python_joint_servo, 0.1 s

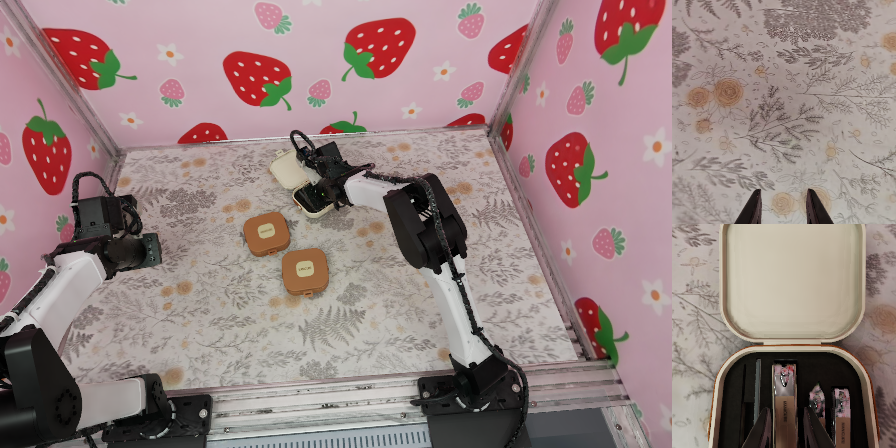R joints 28 133 96 -12 -4 -6, 517 -18 36, 54 37 -75, 57 -82 0, 23. L joints 8 76 47 -29 0 1, 320 348 115, 53 6 -85, 12 -99 0, 29. Camera -136 -45 849, 56 -2 -83, -7 -100 -2
right.servo_j([0.490, 2.330, 1.682, -0.204, -0.073, -0.097])
right.gripper.move(0.023)
left.servo_j([0.137, 1.320, 0.812, -0.509, -0.001, 0.017])
left.gripper.move(0.029)

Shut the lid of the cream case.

right.servo_j([0.489, 2.322, 1.683, -0.215, -0.068, -0.091])
right.gripper.move(0.022)
left.servo_j([-0.003, 1.511, 0.917, -0.278, 0.045, 0.059])
left.gripper.move(0.024)
